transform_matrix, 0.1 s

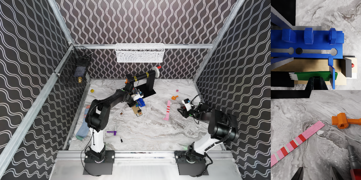R 355 -319 47, 66 50 -56, 55 -83 -10, 40. L 390 69 82, 24 -41 -88, -90 -44 -4, 9. Camera -125 62 900, 63 0 -78, 0 -100 0
right matrix: 0.512 0.549 0.661 0.355 0.243 -0.830 0.502 -0.319 0.824 -0.096 -0.558 0.047; gripper: 0.040
left matrix: 0.373 -0.897 0.238 0.390 -0.800 -0.440 -0.407 0.069 0.470 -0.038 -0.882 0.082; gripper: 0.009

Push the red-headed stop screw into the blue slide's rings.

right matrix: 0.350 0.596 0.723 0.359 0.262 -0.803 0.535 -0.342 0.899 0.002 -0.437 0.052
left matrix: 0.415 -0.895 0.162 0.381 -0.840 -0.446 -0.310 0.076 0.350 -0.007 -0.937 0.069; gripper: 0.000
